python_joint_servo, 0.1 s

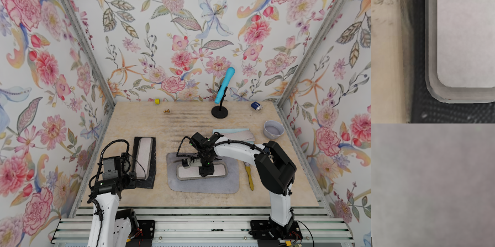R joints 46 115 81 -52 -5 -47, 260 -14 31, -1 12 -99, 100 5 0, 57. L joints 13 41 29 -49 5 9, 190 328 93, 50 1 -87, 3 -100 0, 39. Camera -124 67 863, 64 1 -77, 0 -100 -1
right.servo_j([0.803, 2.011, 1.419, -0.900, -0.093, -0.821])
right.gripper.move(0.057)
left.servo_j([0.219, 0.716, 0.514, -0.858, 0.096, 0.165])
left.gripper.move(0.039)

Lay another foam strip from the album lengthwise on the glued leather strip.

right.servo_j([0.803, 2.011, 1.419, -0.900, -0.093, -0.825])
right.gripper.move(0.054)
